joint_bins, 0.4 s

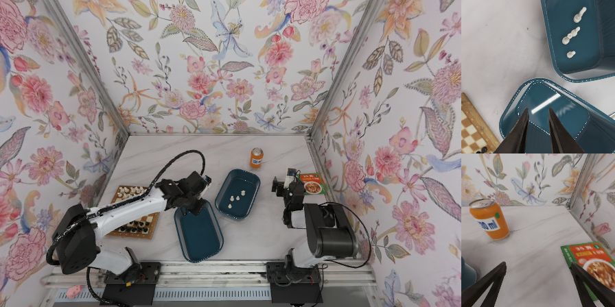R joints -2 89 16 53 4 -1, 369 -328 89, 94 -10 -34, -9 -99 4, 95. L joints -48 86 61 -45 -4 -12, 232 67 109, 29 -20 -94, -57 -82 0, 30. Camera -120 -60 882, 63 -1 -77, 0 -100 1

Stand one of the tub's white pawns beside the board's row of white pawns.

128 128 128 128 128 128 255 114 158 159 126 124 120 83
